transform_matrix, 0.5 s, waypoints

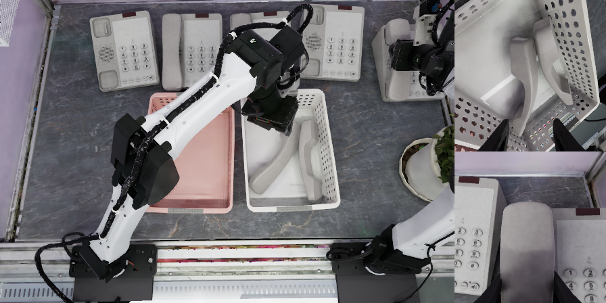R 500 -404 101, 72 2 -70, 1 -100 -2, 46. L 282 -80 127, -21 -34 -91, -46 -79 40, 46. Camera 16 28 796, 30 1 -95, -1 -100 -1
right matrix: 0.698 0.011 0.716 0.500 -0.008 -1.000 0.024 -0.404 0.716 -0.022 -0.697 0.101; gripper: 0.046
left matrix: 0.862 -0.461 -0.212 0.282 -0.507 -0.790 -0.344 -0.080 -0.009 0.404 -0.915 0.127; gripper: 0.046

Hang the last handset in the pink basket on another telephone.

right matrix: 0.703 0.012 0.711 0.498 -0.009 -1.000 0.025 -0.406 0.711 -0.025 -0.702 0.097; gripper: 0.001
left matrix: 0.857 -0.452 -0.247 0.276 -0.512 -0.804 -0.304 -0.076 -0.061 0.387 -0.920 0.114
